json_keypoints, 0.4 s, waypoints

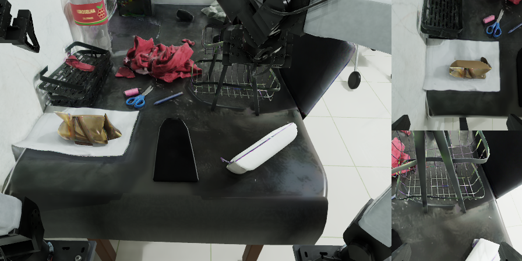R 351 -127 266, 75 -15 -64, -15 -99 6, 88. L 278 357 318, 50 0 -87, 1 -100 0, 95. Camera -184 -3 560, 71 1 -70, 2 -100 1
{"right": {"points": [260.8, -108.9, 342.7, 359.0, -73.8, 262.6, 342.8, -180.2, 268.6]}, "left": {"points": [219.0, 356.9, 422.1, 279.3, 300.1, 318.1, 277.6, 414.7, 317.7]}}

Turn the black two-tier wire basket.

{"right": {"points": [305.6, -111.1, 396.2, 414.7, -67.1, 344.6, 413.6, -158.8, 345.7]}, "left": {"points": [218.9, 356.9, 422.2, 279.3, 300.1, 318.2, 277.6, 414.7, 317.7]}}
